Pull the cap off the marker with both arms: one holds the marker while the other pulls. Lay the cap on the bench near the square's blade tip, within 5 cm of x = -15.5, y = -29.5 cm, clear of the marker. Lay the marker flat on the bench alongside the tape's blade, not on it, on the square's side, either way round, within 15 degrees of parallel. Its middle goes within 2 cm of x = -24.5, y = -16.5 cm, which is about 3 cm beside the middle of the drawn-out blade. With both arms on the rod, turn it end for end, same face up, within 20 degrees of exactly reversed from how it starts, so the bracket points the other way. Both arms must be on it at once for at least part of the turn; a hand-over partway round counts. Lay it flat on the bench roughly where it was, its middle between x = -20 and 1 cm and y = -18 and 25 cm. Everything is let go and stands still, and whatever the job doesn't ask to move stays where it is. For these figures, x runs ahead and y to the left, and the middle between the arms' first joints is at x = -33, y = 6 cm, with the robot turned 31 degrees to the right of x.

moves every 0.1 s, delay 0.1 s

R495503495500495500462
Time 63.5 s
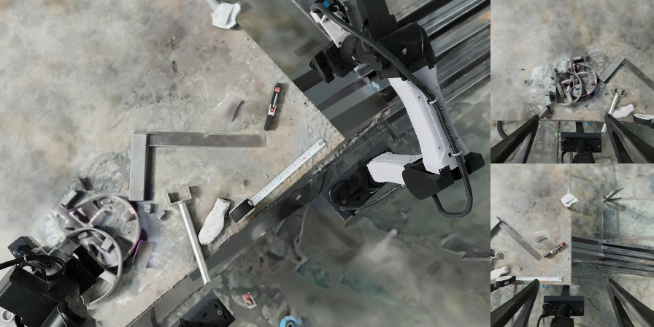C580 R544729350469588536575500566092 L413729238467588535576502565092

R489506490500491499462
R480509482501483499483
R474509476502478499500
R472509472503474499500
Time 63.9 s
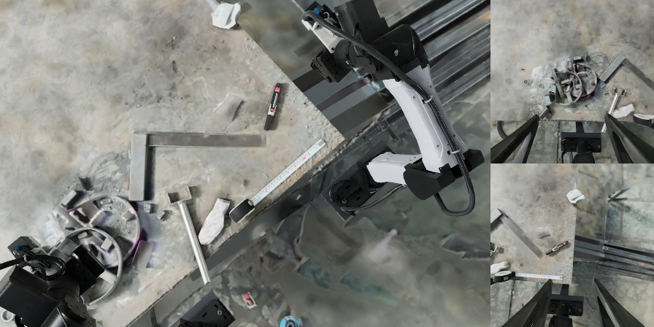C580 R540734346468590530566499575054 L413729238467588535576502565092

R471509470503473500500
R471509470503472500500
R471510470503472501500
R471510470503472501500
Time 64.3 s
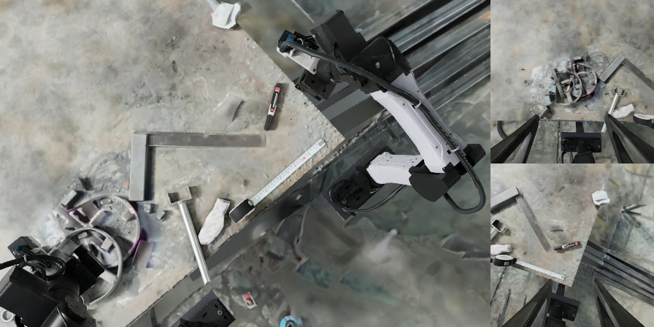C580 R530739337462590521542496591054 L413729238467588535576502565092

R471510469503472501500
R471509469503472501500
R472510470503472501500
R472512470502472500500
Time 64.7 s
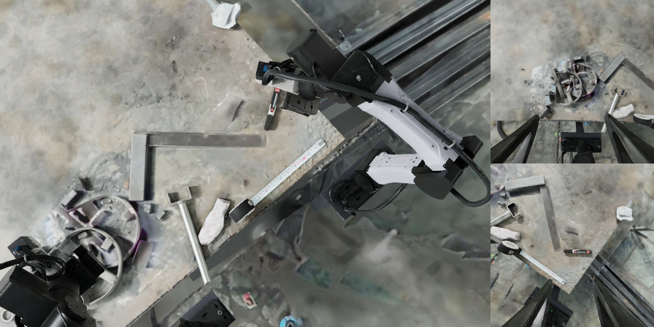C580 R521743327458590512515493599054 L413729238467588535576502565092

R471515470502472500500
R470517471502472500500
R471517470501472499500
R472516470501471499500
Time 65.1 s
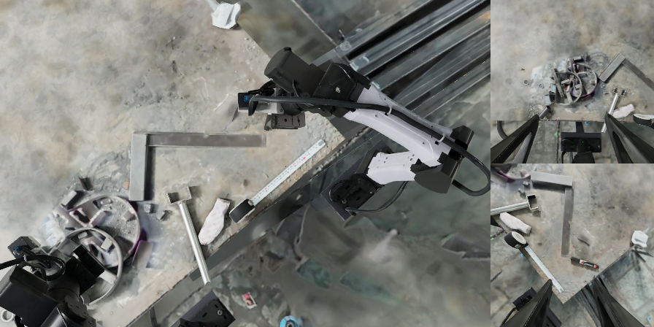C580 R511748319457590503487491599054 L413729238467588535576502565092

R472516470501471500500
R472516470502471501500
R472516469501471501500
R473517469501471500500
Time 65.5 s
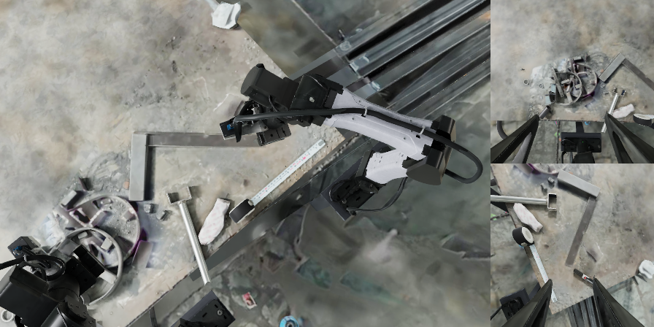C580 R502754310458591492459489591054 L413729238467588535576502565092

R472517470501471501500
R471514470501470502500
R470511470501470503500
R468508470501470505500
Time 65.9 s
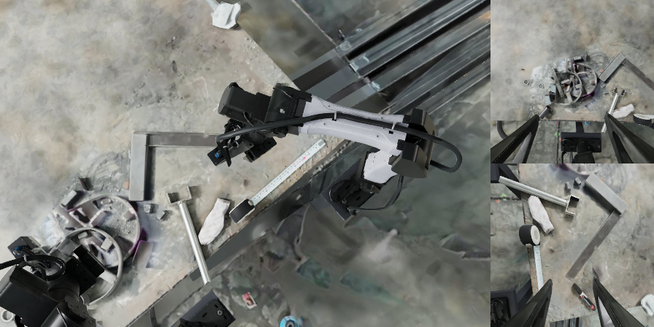C580 R495763301466592482435491575054 L413729238467588535576502565092

R465505471501470506500
R466504471501470506500
R466506471500470506500
R467507471500470506500
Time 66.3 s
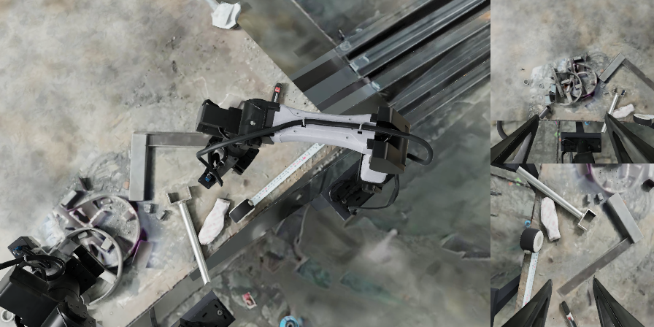C580 R486769293472593474416490553054 L413729238467588535576502565092

R467508470500470506500
R468508470500469506500
R470509470499469505500
R471511471499469504500
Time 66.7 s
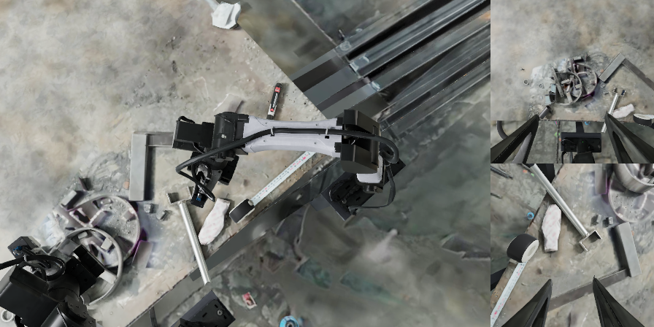C580 R477775285479592468404488527054 L413729238467588535576502565092

R471512471499470504500
R472514471499470504500
R474513473499472504500
R480508479498478504500
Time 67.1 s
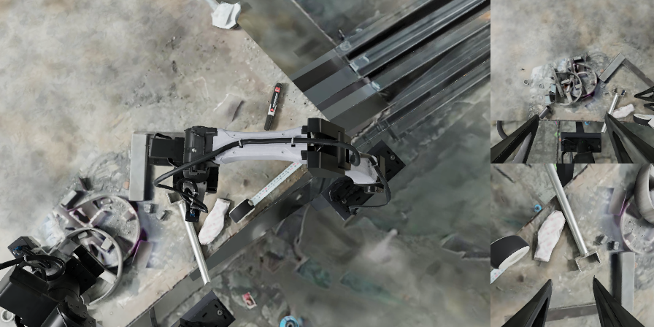C580 R469782278490593464401489499054 L413729238467588535576502565092

R483506483498481504500
R485504485498483503500
R486505485498485503500
R488507485498486502500
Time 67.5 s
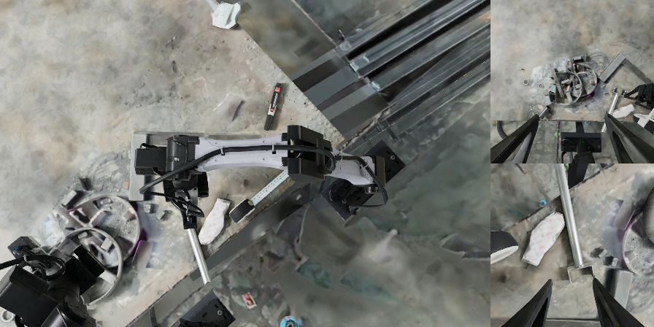C580 R465785275495593464402488483054 L413729238467588535576502565092

R492504488498490502500
R492502490498491502500
R493502490498492501500
R493504490498492501500
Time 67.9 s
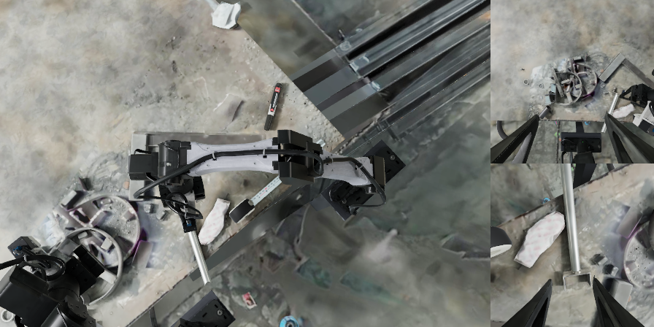C580 R464787274499593464404489475054 L413729238467588535576502565092

R494506490498492500500
R495505490499492500500
R494502492498494502500
R496500493498496502500
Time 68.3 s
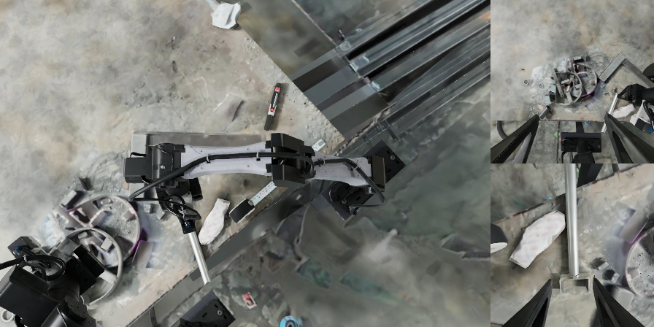C580 R463790272503593464405491469054 L413729238467588535576502565092

R496498494498497502500
R496498494498498502500
R496498494
R497498494
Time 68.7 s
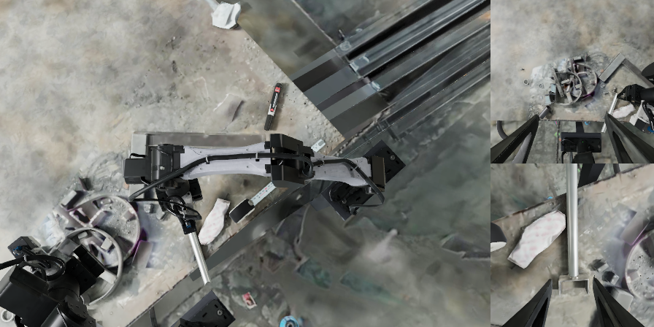C580 R463790272503593463406490468054 L413729238467588535576502565092

R497498494
R498498494
R498498494
R498498494
R498498494
R498498494
R498498494
R498498494
R498498494
R498498495
R497499497
R497499499
hold
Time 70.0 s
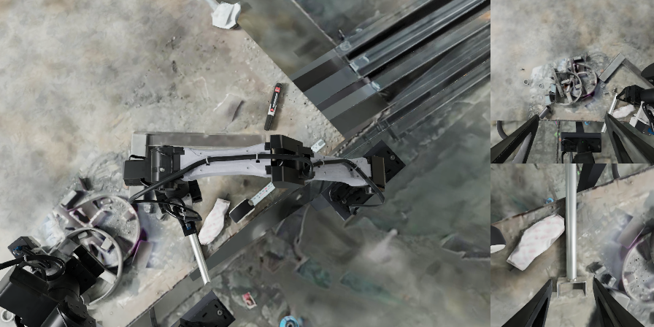C580 R462789271502593462406488467054 L413729238467588535576502565092

hold
R500502500
R500502500
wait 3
R501513497502501496486
R502524494503501493486
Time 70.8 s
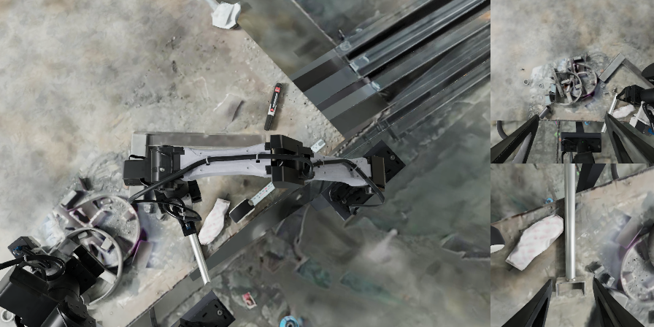C580 R462789271502592462406488467047 L413729238467588535576502565092

R501534491503501492494
R502538491503502492500
R501529494503503494500
R499520497503503497500
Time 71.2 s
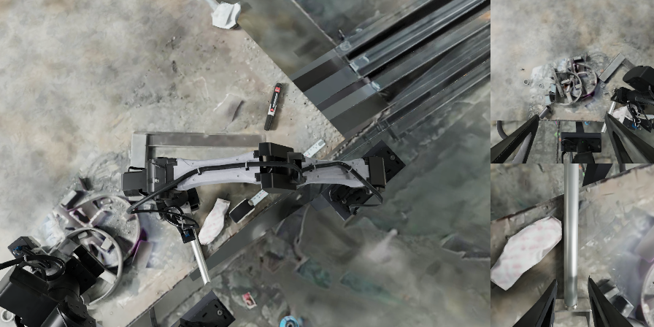C580 R463801266511592463406497466041 L413729238467588535576502565092

R499508500502501499500
R501504499
R501505500501499499460
R501505500501499499460
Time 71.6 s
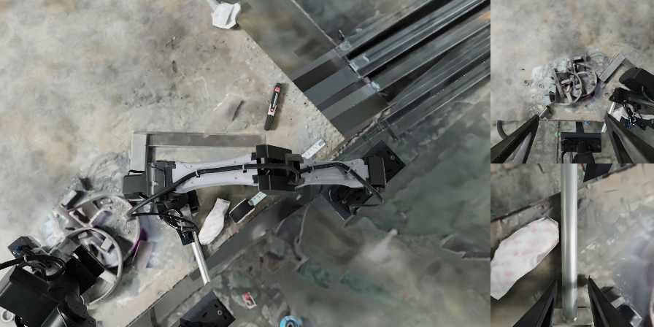C580 R463801266511592463406497467020 L413729238467588535576502565092

R500505500501500500480
R500505501501500500481
R501505501501500499481
R498490501501500503490
R495475501501500507490
R492461500501500510490
